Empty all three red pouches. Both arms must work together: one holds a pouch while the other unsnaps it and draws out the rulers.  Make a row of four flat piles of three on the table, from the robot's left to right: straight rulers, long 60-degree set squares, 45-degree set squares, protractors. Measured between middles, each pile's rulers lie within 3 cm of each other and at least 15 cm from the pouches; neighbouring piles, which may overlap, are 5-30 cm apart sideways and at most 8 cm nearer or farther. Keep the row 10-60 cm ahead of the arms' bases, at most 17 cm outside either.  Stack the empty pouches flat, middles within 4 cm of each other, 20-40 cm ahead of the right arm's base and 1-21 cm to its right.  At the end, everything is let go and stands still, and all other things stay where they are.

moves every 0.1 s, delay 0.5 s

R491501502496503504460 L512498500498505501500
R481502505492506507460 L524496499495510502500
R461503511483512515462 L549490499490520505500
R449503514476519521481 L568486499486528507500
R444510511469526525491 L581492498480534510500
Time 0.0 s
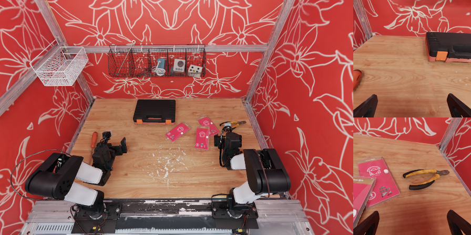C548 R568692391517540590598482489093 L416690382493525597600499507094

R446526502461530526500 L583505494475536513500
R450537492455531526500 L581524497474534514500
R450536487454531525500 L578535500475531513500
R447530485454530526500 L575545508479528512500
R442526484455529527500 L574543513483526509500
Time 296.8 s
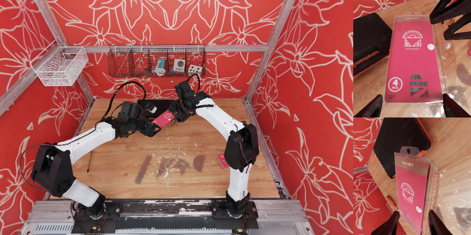C548 R493660398455580540562560448043 L471668387555566551575487435080

hold
R499493501
R498487502
R497477503
R496471504
R507483494497500498487
R518500483494500496487
R527514474492500495493
R532507470495500497500
R525497479
R514495488
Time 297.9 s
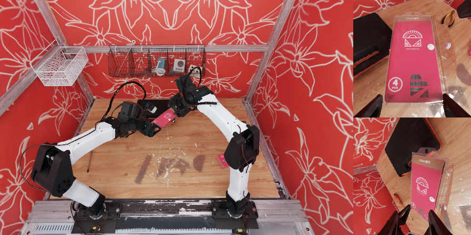C548 R492648399453576544559565452040 L471668387555566551575487435080

R503500496
R500508499497499498500
R500509500497499498500
R500509500497499498500
R500509500497499498500
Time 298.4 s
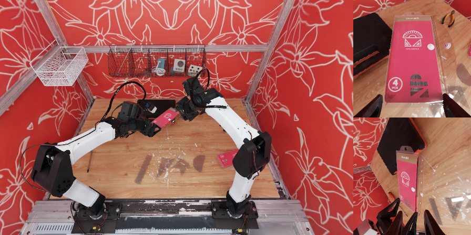C548 R501648390456579541561561449031 L471668387555566551575487435080

R500509500497499499500
R499508501
R499507501
R500505502
R500502501
hold
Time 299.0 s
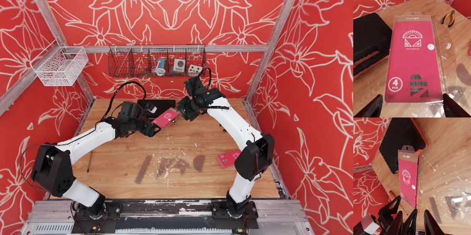C548 R502648389455579541561561450031 L471668387555566551575487435080

hold
hold
hold
hold
hold
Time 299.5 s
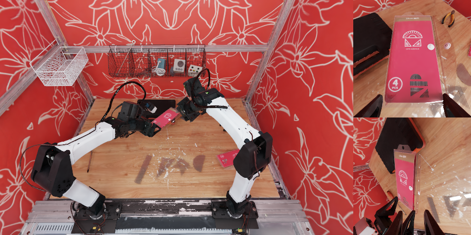C548 R502650390456581539562559448031 L471668387555566551575487435080

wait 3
R503499498501500501500 L500498500504500505490
R506499495502500502500 L500495499508500510490
R508505493507500508523 L500489499517500520490
R509506491513500514523 L500482499526500529490
R506503494520500521512 L499475500531500532490
R499495503527500526500 L496472503533499533490
R493493510530500530500 L493473506531497530490
R490492513531500531500 L492475508529496528490
R490489513532500532500 L492478509523496520490
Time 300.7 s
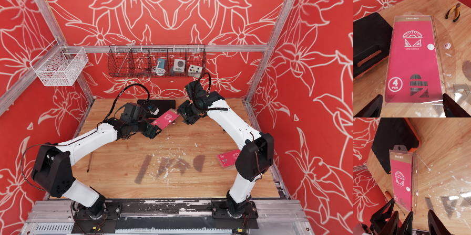C548 R504655387455581538561559447047 L473669385548569554575500434080

R491484512533499533500 L491482508517496514490
R492476511531499530500 L491488508508496504490
R493469510530499527500 L493493507500497496490
R492466509524499520500 L494500506488497482490
R495470505517499514500 L495506506478498471490
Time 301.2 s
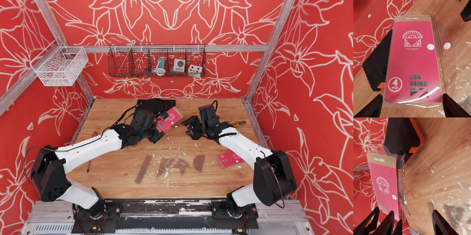C548 R508668383438559552543581460053 L476664383527562574563547438080

R497472503512499510500 L496511505471498463490
R498479501508500507500 L503511501467500458490
R499488499505500504500 L510508497472502463490
R500493499503500503500 L514508495476504470490
R495497503 L515505493484505480490
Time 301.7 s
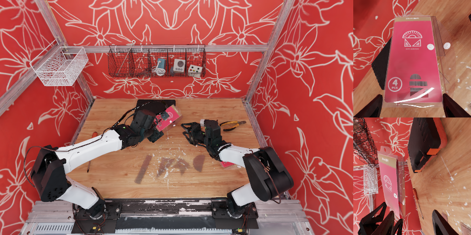C548 R507671385427527563519596481053 L473664385524562575564547440080

R490499507 L513501494490504488490
R482502515 L510499496495503493490
R475501522 L506499499497502496490
R476495522 L504499501498501497490
R482493519503502501500 L503499501
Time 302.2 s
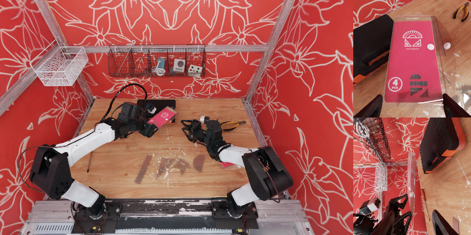C548 R506666386426517565513599489053 L469669388547568556577498437080

R491492512503502501500 L502499502
R495492508502502501500 L501497502
R497493506 L500497503
R497493505 L500496502
R497493505 L500497502
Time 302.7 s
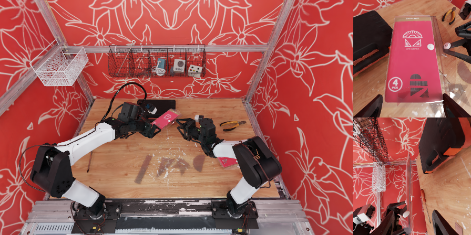C548 R499669391424518563513598488053 L471669386554568550575488435080

R497494505 L501498501
R498495504
R499499502
R500502501
R500502500
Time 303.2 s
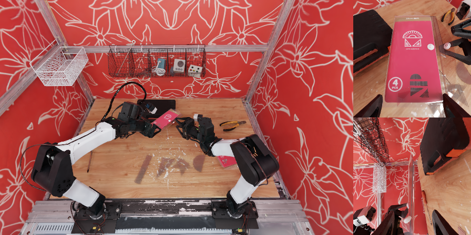C548 R498669392425517564512599488053 L471669386555567549575487435080

hold
hold
hold
R504500496
R508499492
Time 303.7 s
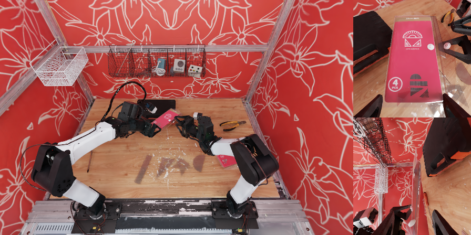C548 R498667394425515565511599490053 L472668386555567550575487435080

R517497484 L500498500503500503490
R526496476 L500497500506500506490
R526495476 L499491500515500516490
R521496480 L500485499523500525490
R511502486 L500479498529500531490
R506507489498498498500 L495474500532499533490
R504507492499498498500 L491473502532497533490
R504506493 L490473504532496531490
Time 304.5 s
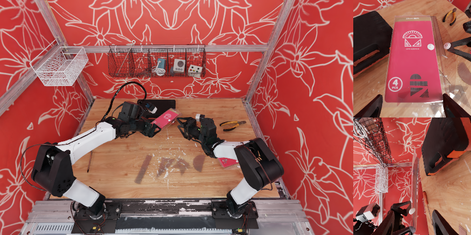C548 R503665389426515566511599490053 L472669386552568552576492435080

R504504493 L490474504530496528490
R504504493 L490475504529496526490
R504502495 L488481503522495520490
R502500497 L487486502516495514490
L487490502510495508490
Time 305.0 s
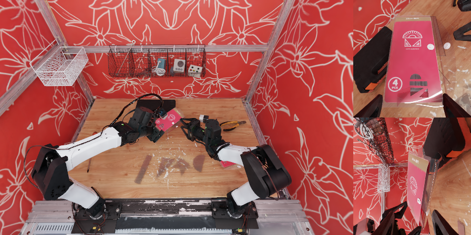C548 R505664388426515566511599490053 L476666383533565568567535434080

L488493502506496504490
L490500501498497496490
L490505501491498488490
L490511501480498476490
L489515501471498467490
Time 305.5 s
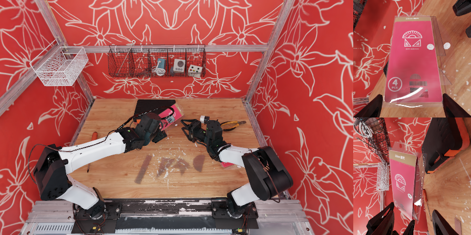C548 R506665386425515565512599490053 L477660384518552583553566447080

L493515499466499460490
L499515495463501456490
L505514491467502460490
L509512489471504466490
R497500503 L512509488480504477490
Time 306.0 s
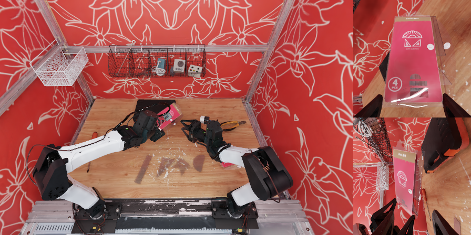C548 R506665386425516564512599490053 L473664387522560577564550442080

R494501506 L511507488487504486490
R485503514 L508503490493503493490
R477504523 L504503493496502496490
R474501525 L501504495497501498490
R477496523 L500504496
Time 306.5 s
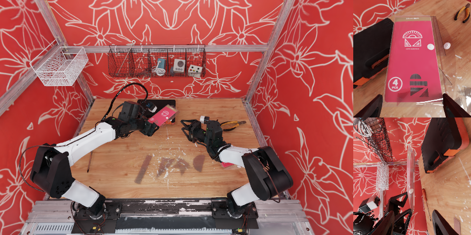C548 R506665386425516564512599490053 L469667389547567557577500437080

R487492516503502502500 L499504497
R492491512503502502500 L498504498
R495493508502502502500 L498504498
R495493507502501502500 L497504498
R495494507 L498503498
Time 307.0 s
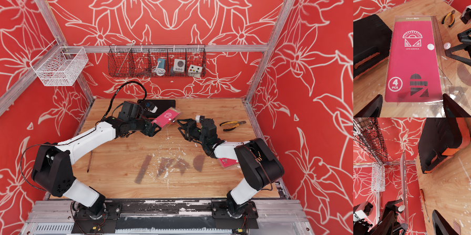C548 R500669390425519563514598487053 L472667387555566551575489435080

R495494507
R495495505
R497497503
R499499501
hold
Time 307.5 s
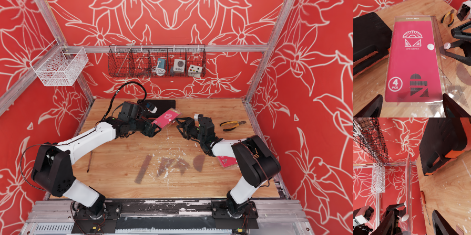C548 R499668392425518564514598489053 L472669386555567550575487435080

hold
hold
hold
hold
hold
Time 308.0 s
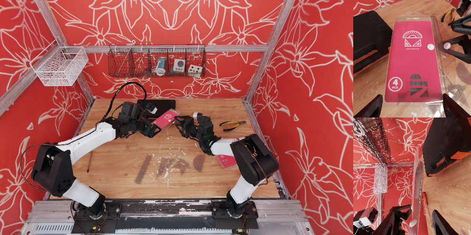C548 R498667393425516564512599490053 L472669386555567550575487435080

R502506499
R503512498
R506523495
R510534491
R510531489
R510519491
R512499488500500500500
R516489483498500498500 L501498502
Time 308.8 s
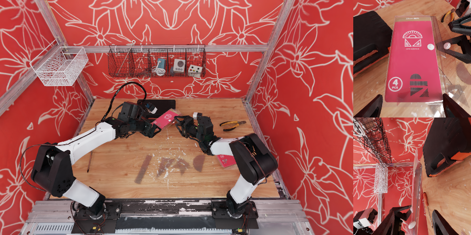C548 R498668394425515565512599491053 L472669386555567550575487435080

R508476477491499491495 L501498502
R499466474485499483495 L501498502
R485470477483499481494 L501498502
R476486478482499480494 L501498502
R479521485481501482494 L501498502
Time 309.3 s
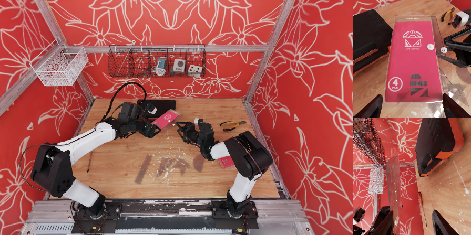C548 R500676391426517565512599489053 L471669386555568549575487435080

R485538494483502484494 L501498502
R493538502488503488494 L501498502
R495527506492503492494 L501499501
R499512503496502496494
R500503501499501498494
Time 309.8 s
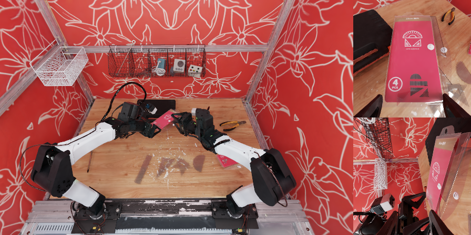C548 R493653385426526562521597485043 L471669386555568549575487435080

R501501499499501499494
R501501499499501499494
R501501498499500499494
R501501498499500499494
R500501498499500499494
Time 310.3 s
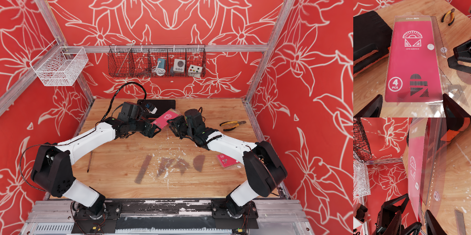C548 R489663386431541559531591473031 L472669386555567550575487435080

R500501498499500499494
R500499499500500500494
hold
hold
hold
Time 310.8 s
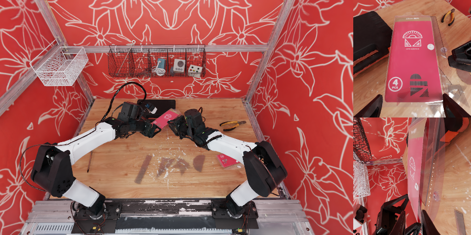C548 R489663386431542559532591472022 L472669386555567550575487435080

hold
R501499500
R502500500
R502503500
R503506500
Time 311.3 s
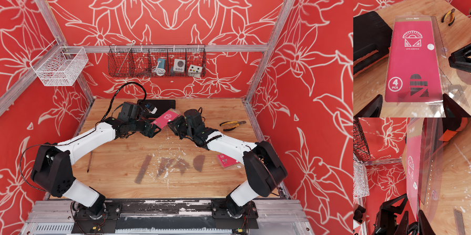C548 R489664386431543559532590472015 L471669386555567550575487435080

R503510500
R504513499
R502513499
R501510499
R497507501
R495508501
R494509500
R491510498
R489508496
R488507495
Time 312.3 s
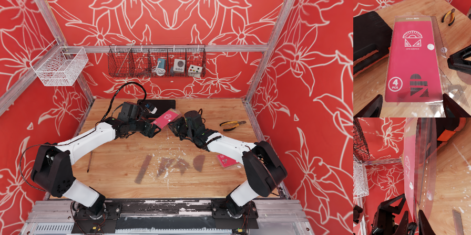C548 R489665385431542559532591473015 L471669386555567550575487435080

R489506495
R491506496
R495506499
R497506501501501501500
R499506502504501504495
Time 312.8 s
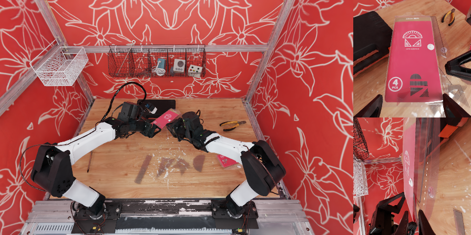C548 R487666384431542559532591473015 L471669386555567550575487435080

R499507501506501507495
R500510499509500510500
R500507500511500512500
R499503501512500513500
R498500501512500514500
